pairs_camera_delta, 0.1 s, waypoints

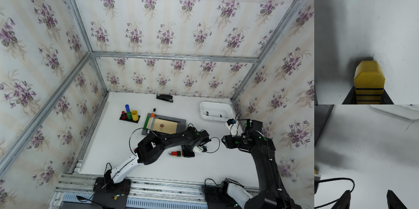R 407 205 781, -10 19 98, 98 -14 12, 50. L 182 317 870, -2 65 76, 2 76 -65, 30. Camera 889, 1 -65 -76

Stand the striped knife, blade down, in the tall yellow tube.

R: position x=+1 y=+0 z=+0 rotation rx=+0.0 ry=-0.2 rz=+0.0 grip=+1 | L: position x=+2 y=-14 z=-16 rotation rx=+0.0 ry=+1.2 rz=-0.5 grip=-7
